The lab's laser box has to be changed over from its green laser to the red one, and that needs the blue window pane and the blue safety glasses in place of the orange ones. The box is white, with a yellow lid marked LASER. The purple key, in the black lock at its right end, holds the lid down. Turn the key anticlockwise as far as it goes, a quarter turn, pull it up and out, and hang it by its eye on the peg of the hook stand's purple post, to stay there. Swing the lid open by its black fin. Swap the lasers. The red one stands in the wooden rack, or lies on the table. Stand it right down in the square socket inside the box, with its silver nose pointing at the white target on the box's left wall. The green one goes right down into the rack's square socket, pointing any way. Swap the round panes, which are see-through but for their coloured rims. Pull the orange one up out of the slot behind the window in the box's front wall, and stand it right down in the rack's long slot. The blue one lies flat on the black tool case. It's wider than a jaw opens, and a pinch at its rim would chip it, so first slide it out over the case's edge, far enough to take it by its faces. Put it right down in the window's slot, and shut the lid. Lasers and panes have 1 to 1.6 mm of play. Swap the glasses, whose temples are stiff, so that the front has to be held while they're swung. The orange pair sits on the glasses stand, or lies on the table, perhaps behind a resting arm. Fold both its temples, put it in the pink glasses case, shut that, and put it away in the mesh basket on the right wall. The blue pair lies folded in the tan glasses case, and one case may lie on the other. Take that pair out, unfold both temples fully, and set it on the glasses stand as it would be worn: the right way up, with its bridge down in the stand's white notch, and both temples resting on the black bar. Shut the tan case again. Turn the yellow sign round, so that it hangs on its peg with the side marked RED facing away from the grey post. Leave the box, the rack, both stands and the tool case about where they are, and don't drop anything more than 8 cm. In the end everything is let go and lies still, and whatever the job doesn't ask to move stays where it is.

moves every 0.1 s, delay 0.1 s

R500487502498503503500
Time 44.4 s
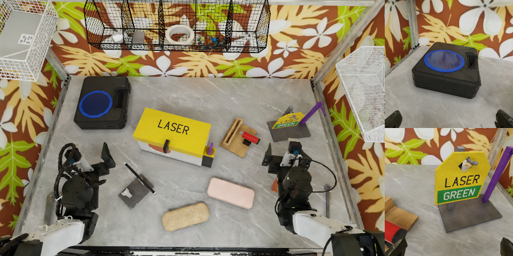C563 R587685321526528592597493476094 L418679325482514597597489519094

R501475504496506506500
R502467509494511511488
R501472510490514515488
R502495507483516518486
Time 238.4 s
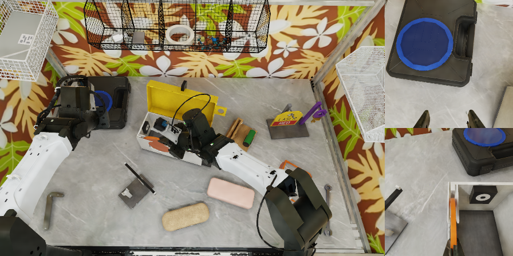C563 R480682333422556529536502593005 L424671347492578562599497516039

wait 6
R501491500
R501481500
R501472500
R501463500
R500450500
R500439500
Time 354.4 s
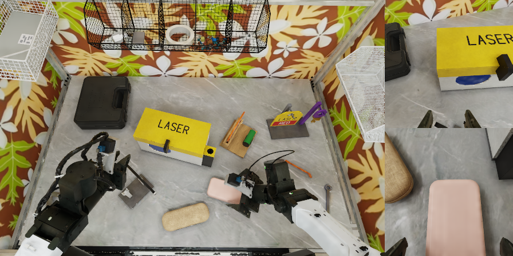C563 R542700294438574524539503592093 L451664312530549582594497467032

R499503504 L499496501
R499504503
R499507502501499500500
R499506501
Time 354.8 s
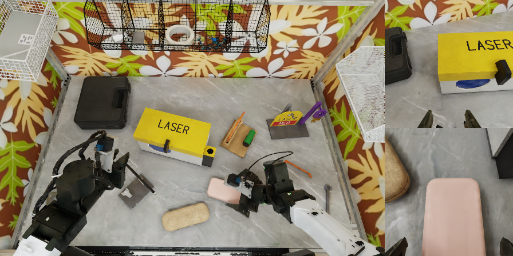C563 R542702294438574525539502592093 L451662312530548582594497467032

R499503502
R499500502
hold
hold
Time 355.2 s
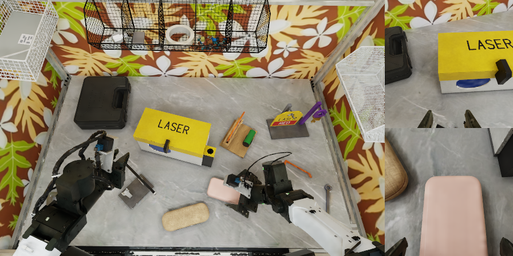C563 R541703294437574525539502592093 L451662312530549582594497467032

hold
R500500500501499500495
R500500500500499500495
R500500500500499500494
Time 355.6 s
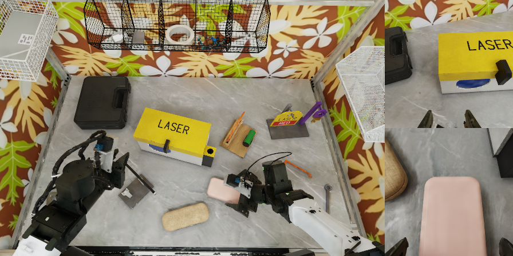C563 R541703295437574525539502592091 L451662312530548582594497467032

R500500500500500500494
R500499500501500500494
R500499500501500500494
R500499500501500500494
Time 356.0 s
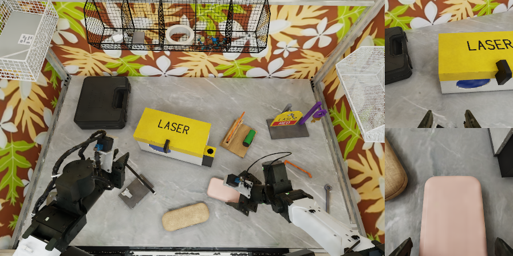C563 R541704294437574525539502592081 L451662312530548582594497467032

R500498501501500500494
R500498501501500500494
R500498501501500500494
R500498501501500500494
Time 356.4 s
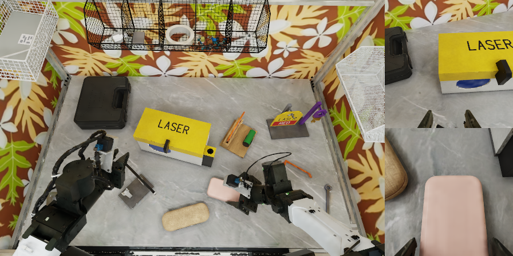C563 R541704294437574525539502592074 L451662312530548582594497467032

R500498501501500500494
R500498501501500500494
R500498501501500500494
R500498501501500500494
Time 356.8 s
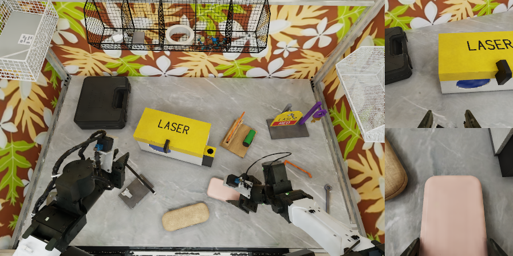C563 R541704294438574525539502592067 L451662312530548582594497467032

R500498501500500500495
R500498501500500500495
R500498500500500500507
hold
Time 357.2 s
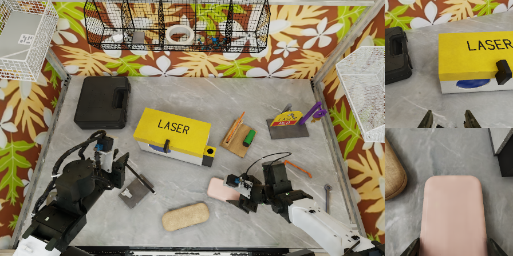C563 R541704294438574525539502592067 L451662312530548582594497467032

hold
hold
hold
R500497501498499502500
R500495501495499502500
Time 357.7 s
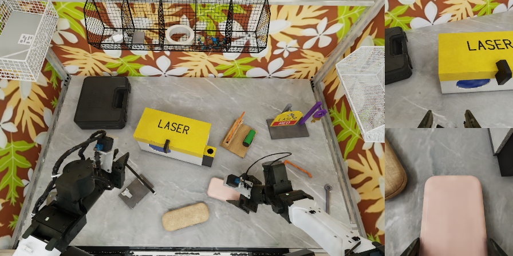C563 R542704294438574525539501592067 L451662312530548582594497467032

R500492502492499504500
R499490503489499505500
R498489502487499506500
R498490500486499507500
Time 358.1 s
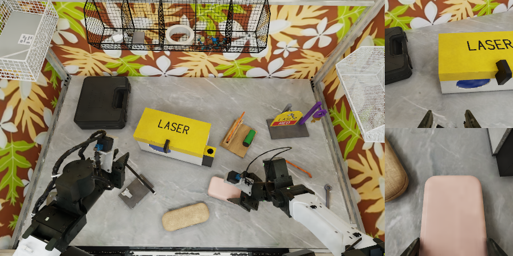C563 R542702296437575519539509592067 L451662312530548582594497467032

R498491498485499507500
R498493497485499507500
R498493497484499508500
R498493497484499508500
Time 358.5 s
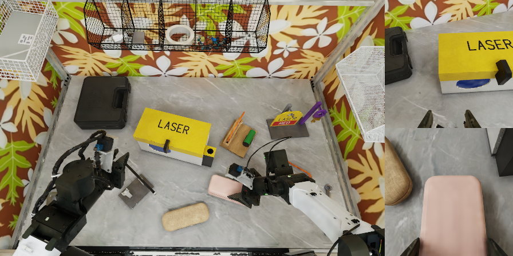C563 R542701296435575512539520590067 L451662312530548582594497467032

R498493498485499508500
R498493498485499508500
R498493498484499509500
R498493498484500509500
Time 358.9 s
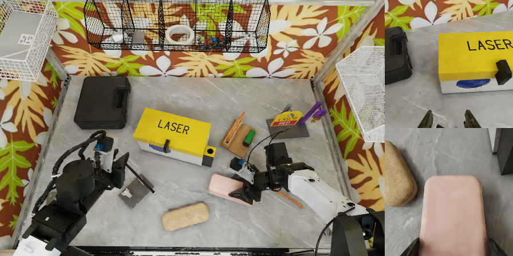C563 R542701297432573502538532587067 L451662312530548582594497467032

R498493497484500509500
R498492496484500509500
R498492497483500509500
R498492498483500509500
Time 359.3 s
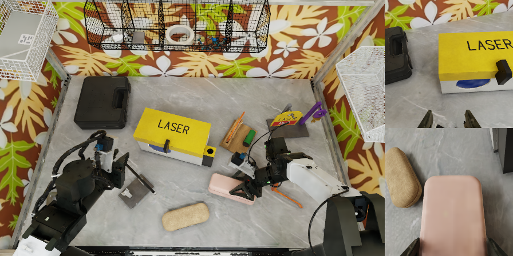C563 R542701297429570494536544582067 L451662312530548582594497467032

R498492497482501509500
R498492496482501509500
R498491496482501509500
R498491497482501510500
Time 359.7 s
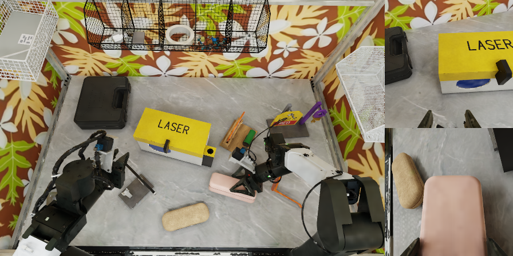C563 R543701298427566485534555577067 L451662312530548582594497467032

R499491497481502510500
R499491496481502509500
R499491495482502508500
R498490495484502508500
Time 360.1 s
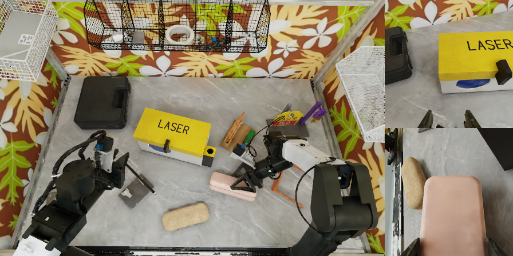C563 R543701299424561477531565570067 L451662312530548582594497467032

R498490494487502507500
R498491494490503506500
R498492495491503505500
R499493496492503505500
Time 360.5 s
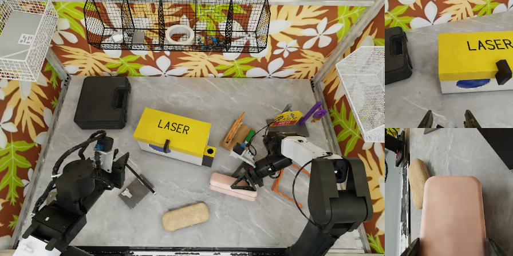C563 R542701298423558473529569566067 L451662312530548582594497467032

R499493496492503505500
R499493496492503505500
R499493496492503505500
R498494497492503504500
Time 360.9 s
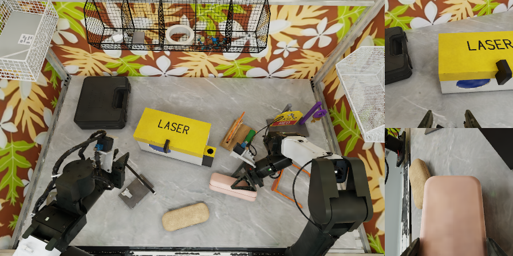C563 R542701298423557473528569566067 L451662312530548582594497467032

R498494497492503504500
R499494497493503504500
R499494497492503504500
R499494497492503504500
R498494497492503504500
R499494497493503504500
R499494497493503504500
R498494497493503504500
R499496498495502503500
R500498499498501501500
R500500500500500500500
hold
R501499499
R501497497497501501500
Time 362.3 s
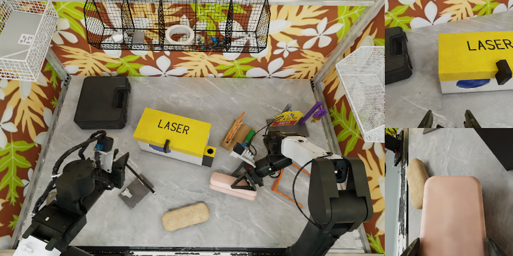C563 R543701299423558474528568568067 L451662312530548582594498467032

R501496497496501501500
R500496496496501501500
R500496496496501501500
R500496496496501501500
R500496496496501501500
R500496496496501501500
R500496496496501501500
R500496497496501501500
R500497497497501501500
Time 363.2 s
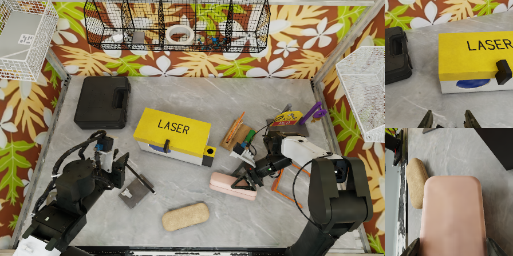C563 R543701299423558474529568568067 L451662312530548582594498467032

R500497499
R500498500
R500498500
hold
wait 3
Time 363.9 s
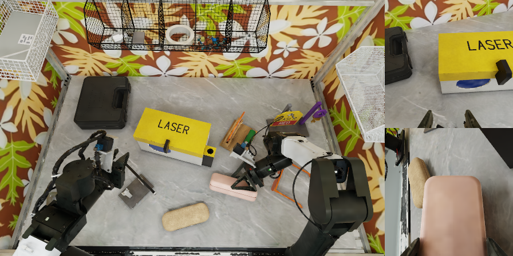C563 R543701298423558473529569566067 L451662312530548582594498467032

hold
hold
hold
hold
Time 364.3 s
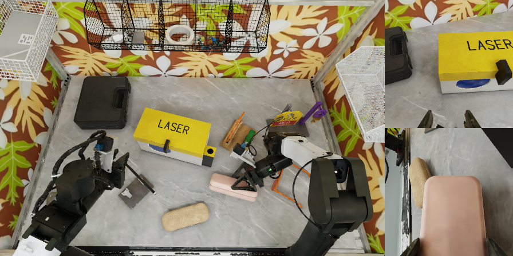C563 R543701298423558473529570566067 L451662312530548582594498467032

R499500501500500501514
R500500501500500500511
R500501501500500500506
R501503500
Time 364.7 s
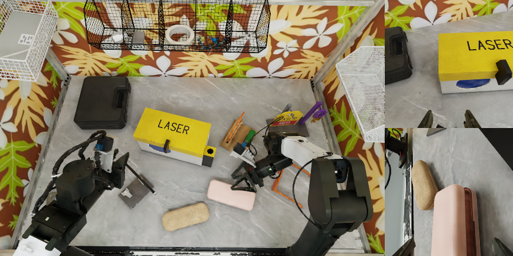C563 R542700298422556473528571565078 L451662312530548582594498467032

R501503501
R502504501
R503496505499500500500
R505487510496501501500
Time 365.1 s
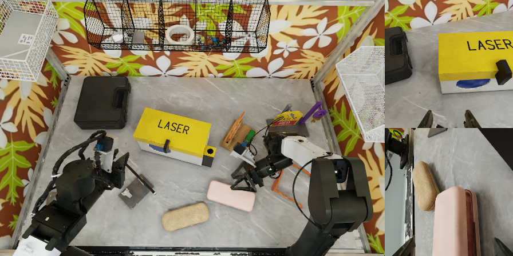C563 R542699298421555473528571565078 L451662312530548582594498467032

R504485508502501497495
R503489500508499493495
R501494490514497488494
R500496489520496484494
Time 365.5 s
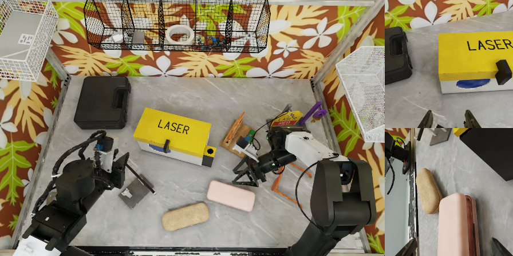C563 R543693300421556476529569566073 L451662312530548582594498467032

R500501491523496481494
R502507495524497480494
R503509499524498480494
R504509501525498480494
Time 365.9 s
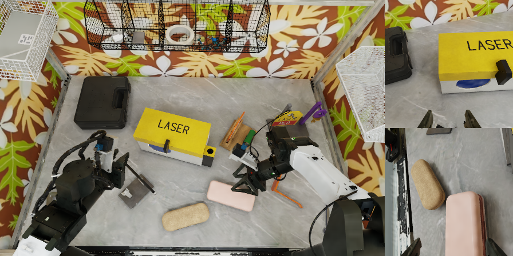C563 R541688296430570485533550580065 L451662312530548582594498467032

R504508503526499480494
R504507504527500480494
R504509504527501479494
R504510505528503479494
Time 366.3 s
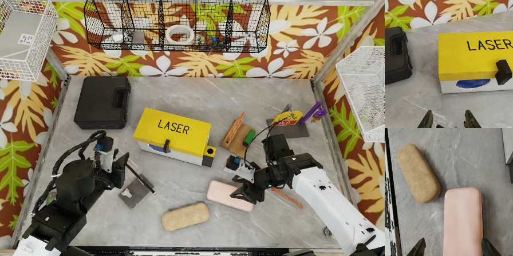C563 R540685292442581499534526590056 L451662312530548582594498467032

R503513505528505479494
R504514506528507480494
R503513509529508481494
R503512510530510482494
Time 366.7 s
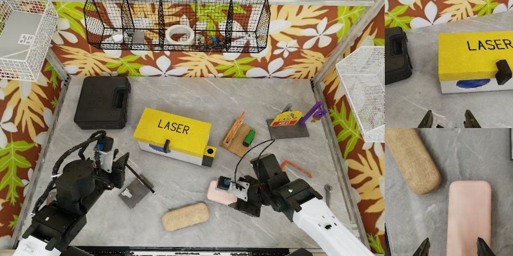C563 R539687285459590517532497595047 L451662312530548582594498467032

R501510511531511482494
R501507512532512483494
R501505515533513485494
R501502517532514488494
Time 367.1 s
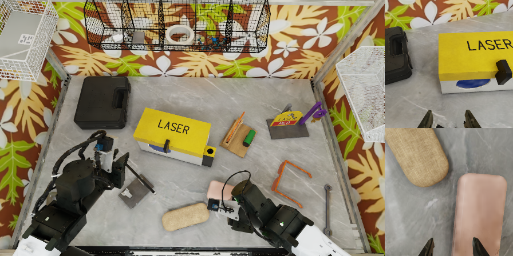C563 R538690280473591533527475593039 L451662312530548582594498467032

R502498520528514492494
R502496525523513497494
R501498527518512501494
R500501525515509502494
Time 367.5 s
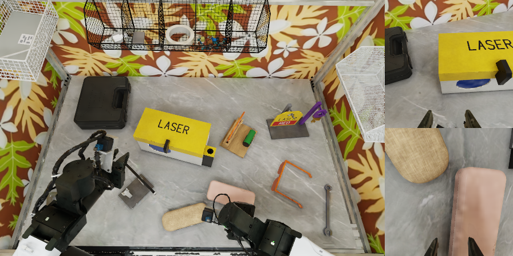C563 R539691278485586548526456586031 L451662312530548582594498467032

R498501522513507502494
R497500521512506503494
R496501521512506503494
R496499519511505503494
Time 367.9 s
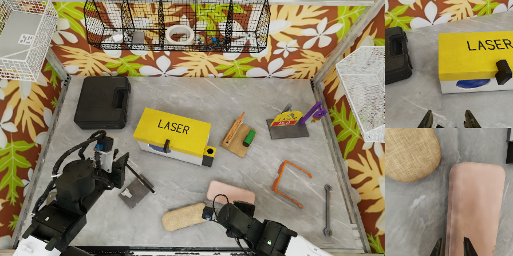C563 R539693280488585552528453584023 L451662312530548582594498467032

R496496518511505503494
R495493517510504504494
R496493517510504503494
R497494516510504503495
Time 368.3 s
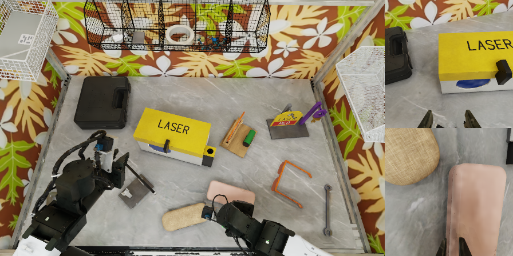C563 R539694281488584553528452583014 L451662312530548582594498467032

R497494515510504503495
R497494515509504503500
R497494515509504502500
R497494515509504503500
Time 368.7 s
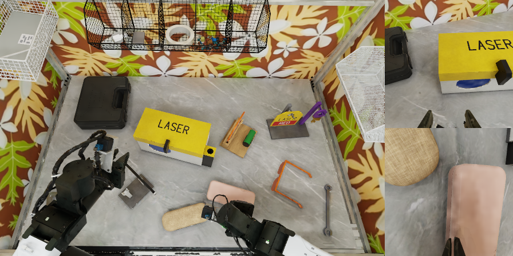C563 R539694281488584553528452583006 L451662312530548582594498467032

R497494515509504502500
R497494515509504503500
R497494515509504503500
R497494515509504503500
R497494515509504503500
R497494515509504503500
R497494514509504502500
R497494512507503502500
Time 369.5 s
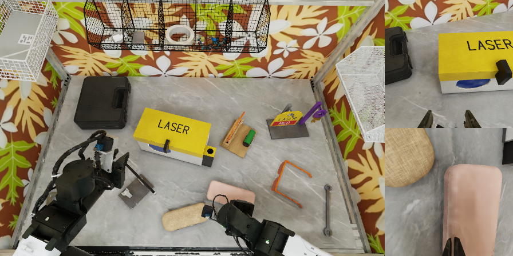C563 R539694282488582555530450581006 L451662312530548582594498467032

R497495508505502502500
R497496506504501502500
R497497505503501502500
R497497504503501502500
